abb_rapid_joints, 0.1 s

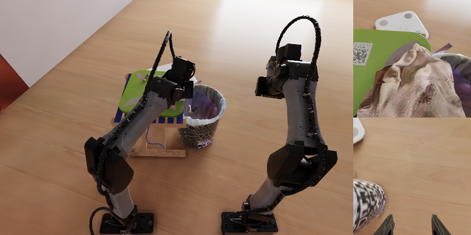R joints -12 97 111 -70 -3 0, 404 -305 309, 55 -6 -83, -18 -98 -5, 47. L joints -33 100 105 -48 -22 -20, 430 28 316, 78 -5 -63, -5 -100 1, 76. Camera -128 26 830, 62 1 -78, -1 -100 -2
T_ROB_R: MoveAbsJ [-11.6,97.2,111.2,-70.2,-3.1,0.2], vmax, fine, tool0;
T_ROB_R: g_MoveTo 47.1;
T_ROB_L: MoveAbsJ [-32.9,99.6,104.8,-48.0,-22.5,-20.2], vmax, fine, tool0;
T_ROB_L: g_MoveTo 75.8;

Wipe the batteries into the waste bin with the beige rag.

T_ROB_R: g_MoveTo 47.9;
T_ROB_L: MoveAbsJ [-34.4,101.7,106.2,-49.2,-23.8,-21.8], vmax, fine, tool0;
T_ROB_L: g_MoveTo 71.3;
